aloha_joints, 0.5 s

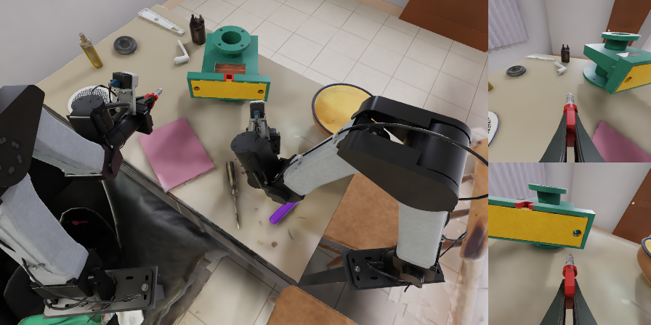R joints 54 120 48 45 56 16, 367 -43 66, 96 -9 -25, -6 -99 12, 10. L joints -2 111 32 64 20 5, 442 239 85, 89 -38 -25, -38 -92 2, 10. Camera -26 46 605, 46 -7 -89, -8 -100 4
[-0.032, 1.942, 0.560, 1.110, 0.357, 0.083, 0.11, 0.944, 2.101, 0.833, 0.791, 0.983, 0.279, 0.11]

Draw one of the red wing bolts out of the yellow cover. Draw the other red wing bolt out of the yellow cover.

[0.055, 2.200, 0.929, 0.902, 0.702, 0.249, 0.00, 0.879, 2.231, 0.894, 0.865, 0.911, 0.397, 0.00]
